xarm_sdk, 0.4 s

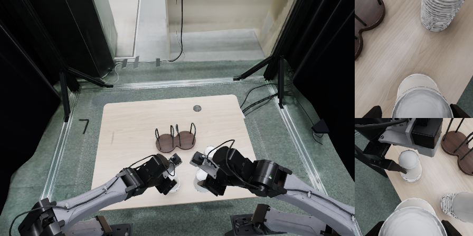R 140 -86 249, 30 54 -79, 87 -50 -1, 59. L 193 39 121, 33 -46 -83, -81 -58 0, 74. Camera -86 9 954, 56 -2 -83, -7 -100 -2
right.set_servo_cartesian([139.7, -85.8, 248.8, -179.2, -37.9, 59.4])
right.set_gripper_position(548)
left.set_servo_cartesian([193.0, 39.2, 120.5, 180.0, -34.2, -54.4])
left.set_gripper_position(683)

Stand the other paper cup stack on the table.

right.set_servo_cartesian([144.6, -80.9, 252.7, -179.5, -39.3, 58.3])
right.set_gripper_position(532)
left.set_servo_cartesian([211.2, 47.9, 174.7, 180.1, -31.8, -66.5])
left.set_gripper_position(847)
